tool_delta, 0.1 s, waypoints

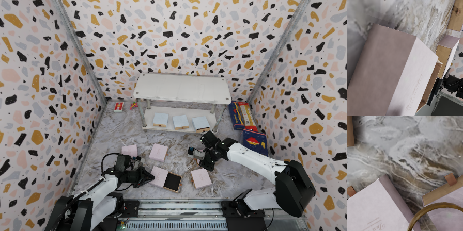R 164 786 315, -29 95 4, 34 6 94, 4. L -97 822 255, 83 54 13, 50 -83 24, 4. Camera 870, 1 77 64, 100 -2 0

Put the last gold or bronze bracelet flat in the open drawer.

R509491498496500505496 L499475500512504493501
